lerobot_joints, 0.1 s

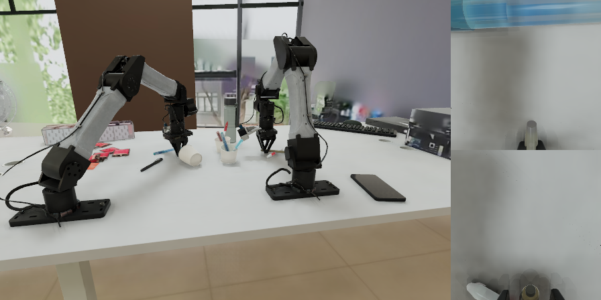R joints -1 109 72 -53 0 -87, 338 -318 23, 0 0 -100, 100 -8 0, 32. L joints -37 137 115 -67 0 -65, 375 32 13, 2 -1 -100, 47 -88 1, 8. Camera -580 22 329, 94 -18 -31, -18 -98 0
{"right_j1.pos": -1.1, "right_j2.pos": 108.8, "right_j3.pos": 72.0, "right_j4.pos": -53.2, "right_j5.pos": 0.4, "right_j6.pos": -87.1, "right_grip.pos": 33, "left_j1.pos": -36.8, "left_j2.pos": 137.0, "left_j3.pos": 114.5, "left_j4.pos": -66.6, "left_j5.pos": 0.1, "left_j6.pos": -64.9, "left_grip.pos": 9}

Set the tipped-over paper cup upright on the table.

{"right_j1.pos": -1.1, "right_j2.pos": 108.8, "right_j3.pos": 72.0, "right_j4.pos": -53.2, "right_j5.pos": 0.4, "right_j6.pos": -87.1, "right_grip.pos": 32, "left_j1.pos": -34.7, "left_j2.pos": 139.3, "left_j3.pos": 121.6, "left_j4.pos": -71.9, "left_j5.pos": 0.0, "left_j6.pos": -62.3, "left_grip.pos": 0}
